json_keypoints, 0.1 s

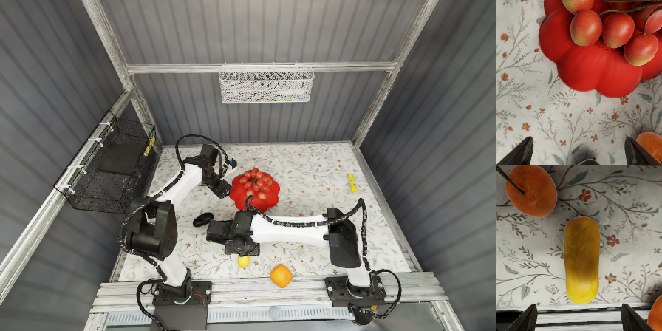R 123 90 98, 17 1 -98, -7 -100 -3, 72. L 368 173 130, 27 -27 -92, -74 -67 -2, 77. Camera -131 68 860, 65 -1 -76, -3 -100 -1
{"right": {"points": [102.6, 88.4, 216.3, 126.4, 136.1, 99.3, 120.2, 44.0, 96.9]}, "left": {"points": [334.8, 205.9, 240.4, 331.6, 141.2, 128.4, 403.5, 205.8, 130.8]}}

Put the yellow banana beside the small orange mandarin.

{"right": {"points": [102.9, 87.7, 212.5, 126.4, 134.9, 95.2, 121.1, 42.4, 93.5]}, "left": {"points": [334.7, 206.2, 240.5, 331.3, 141.2, 128.5, 403.8, 206.4, 130.9]}}
